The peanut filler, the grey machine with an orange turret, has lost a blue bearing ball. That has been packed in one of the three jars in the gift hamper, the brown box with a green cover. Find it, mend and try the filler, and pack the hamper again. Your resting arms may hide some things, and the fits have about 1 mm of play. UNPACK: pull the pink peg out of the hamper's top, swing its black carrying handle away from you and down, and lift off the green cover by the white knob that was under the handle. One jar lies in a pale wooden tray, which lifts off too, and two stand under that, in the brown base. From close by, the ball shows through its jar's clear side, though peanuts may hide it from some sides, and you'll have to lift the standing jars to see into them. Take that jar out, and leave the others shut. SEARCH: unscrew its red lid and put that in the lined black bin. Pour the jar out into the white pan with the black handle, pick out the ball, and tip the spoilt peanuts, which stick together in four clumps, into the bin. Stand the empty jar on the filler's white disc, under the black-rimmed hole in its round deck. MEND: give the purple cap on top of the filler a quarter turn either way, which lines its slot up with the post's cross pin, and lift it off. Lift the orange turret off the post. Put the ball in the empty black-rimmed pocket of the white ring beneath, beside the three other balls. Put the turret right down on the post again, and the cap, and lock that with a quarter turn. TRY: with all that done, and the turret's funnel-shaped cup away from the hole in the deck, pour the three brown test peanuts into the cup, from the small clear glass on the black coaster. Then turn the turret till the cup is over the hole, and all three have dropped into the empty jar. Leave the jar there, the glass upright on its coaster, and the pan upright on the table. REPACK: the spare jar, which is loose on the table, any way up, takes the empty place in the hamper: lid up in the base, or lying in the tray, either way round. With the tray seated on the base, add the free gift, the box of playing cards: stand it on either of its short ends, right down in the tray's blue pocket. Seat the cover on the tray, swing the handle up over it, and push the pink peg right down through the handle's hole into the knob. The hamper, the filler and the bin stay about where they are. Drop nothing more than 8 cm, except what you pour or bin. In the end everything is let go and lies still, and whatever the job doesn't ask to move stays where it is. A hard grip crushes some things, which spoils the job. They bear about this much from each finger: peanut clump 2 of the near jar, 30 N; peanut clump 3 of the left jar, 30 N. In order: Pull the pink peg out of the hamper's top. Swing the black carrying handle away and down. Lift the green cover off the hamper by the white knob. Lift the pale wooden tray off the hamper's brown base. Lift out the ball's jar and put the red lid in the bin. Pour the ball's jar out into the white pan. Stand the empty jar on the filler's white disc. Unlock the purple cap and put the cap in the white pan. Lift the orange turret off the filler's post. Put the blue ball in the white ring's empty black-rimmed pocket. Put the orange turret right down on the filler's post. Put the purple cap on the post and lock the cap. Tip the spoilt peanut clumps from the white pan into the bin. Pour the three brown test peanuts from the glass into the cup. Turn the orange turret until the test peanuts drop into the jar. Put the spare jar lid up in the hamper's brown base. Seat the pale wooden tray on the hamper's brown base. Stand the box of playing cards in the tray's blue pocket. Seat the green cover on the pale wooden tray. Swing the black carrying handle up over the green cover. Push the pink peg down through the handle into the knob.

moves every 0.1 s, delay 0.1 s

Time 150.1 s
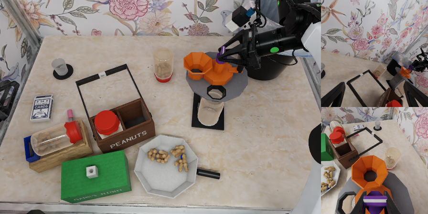C560 R536615361417553516518499598028 L403612336554492584568445451092

R500499496499496502500
R500497497497498503500
R500491497497499503500
R500486497496499503500
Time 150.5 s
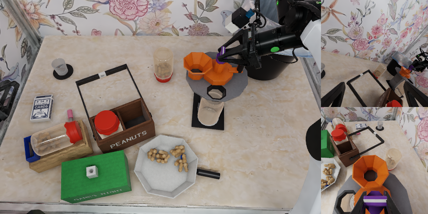C560 R536615361417553514514496599028 L403612336554492584568445451092

R500480496497499503500
R500476496498499503500
R500474496500499504500
R500476496501499504500
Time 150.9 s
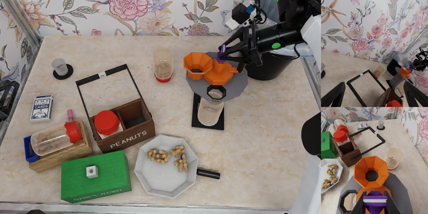C560 R536611361417554513514497599028 L403612336554492584568445451092

R500490493496499504500
R500499492492499504500
R500501493492499504500
R500500493493500504500
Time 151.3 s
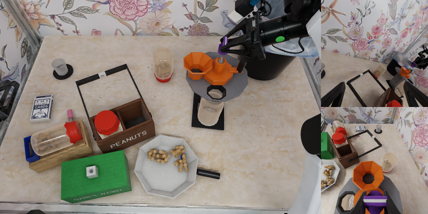C560 R536607362417553516514493599028 L403612336554492584568445451092

R500498493494500504500
R500497492494500504500
R499497492494499504500
R499498493495499503500
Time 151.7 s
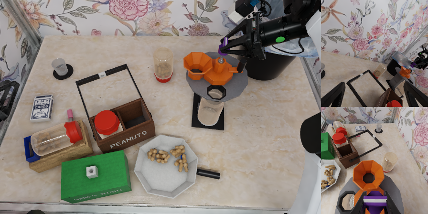C560 R536608361416553514514496599028 L403612336554492584568445451092

R498498496497499503500
R498499499
hold
hold
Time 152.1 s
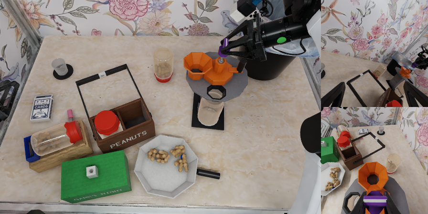C560 R536607360415551512513499599028 L403612336554492584568445451092

hold
hold
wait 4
R498496491500501499500
R497492481
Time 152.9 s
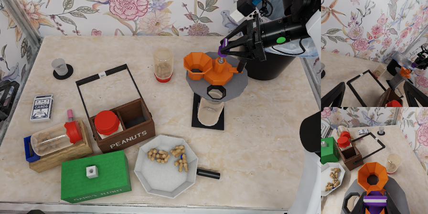C560 R536607360415551512513499599028 L403612336554492584568445451092

R493495467500502499500
R490492457503502499500
R489491455505503499500
R487499461507502499500
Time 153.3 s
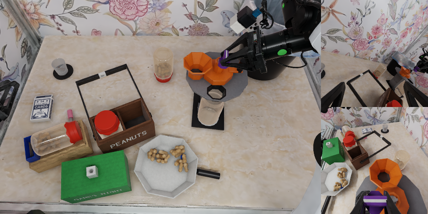C560 R535609350415551511515504599028 L403612336554492584568445451092

R488513467506502498500
R490524470504502498500
R493519482504502497500
R494519485505502497500
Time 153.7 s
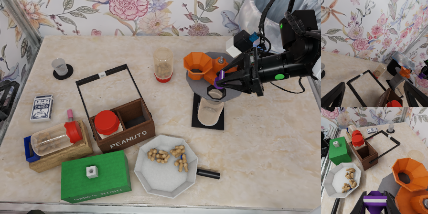C560 R531615336414550511515504599028 L403612336554492584568445451092

R494522484506502497500
R494532476504502497500
R495523482504502497500
R496522487506503498500
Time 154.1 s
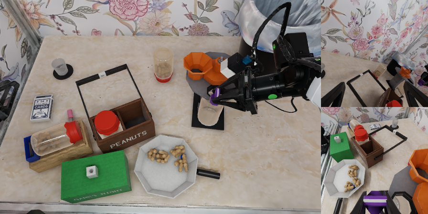C560 R529624329414551511515504599028 L403612336554492584568445451092

R497526489506503498500
R497536483505503498500
R497526489504502497500
R497526492505502497500
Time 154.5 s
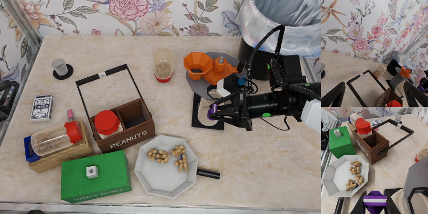C560 R529633325414550512517504599028 L403612336554492584568445451092

R498528494507503498500
R498539488505503498500
R498529492504503497500
R498526497506502498500
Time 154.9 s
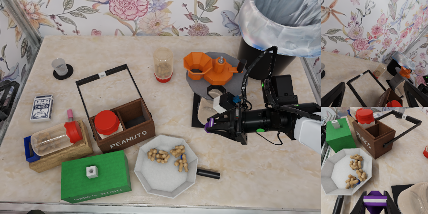C560 R528644320415551513518505598028 L403612336554492584568445451092

R498529500507502498500
R499533497505502498500
R499535497503502497500
R498532501504502498500
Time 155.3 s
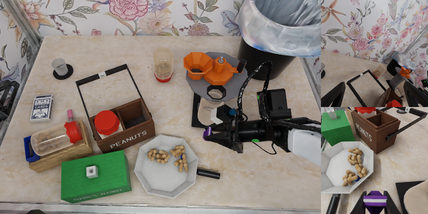C560 R528654318415550515518502598028 L403612336554492584568445451092

R498531502504502498500
R499530501504502498500
R499521501504502497500
R499517502504502497500
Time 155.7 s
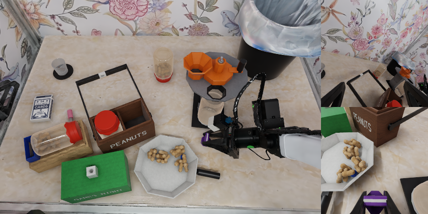C560 R528663318415550515519502598028 L403612336554492584568445451092

R499515502504501497500
R500517500502501497500
R500517498501501497500
R500515498501501497500
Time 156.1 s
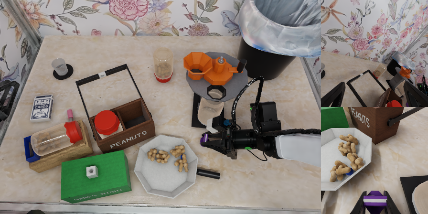C560 R528665319415550516519500598028 L403612336554492584568445451092

R500515498502501497500
R500512498502501497500
R500512497501501497500
R500511497501501497500
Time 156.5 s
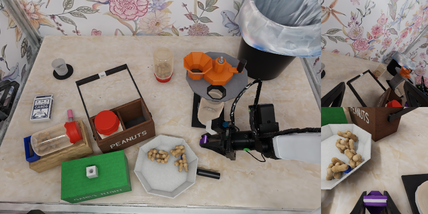C560 R528668320415550516519500598028 L403612336554492584568445451092

R500510497501501497500
R500509496501501497500
R500507496501501497500
R500507496500501497500
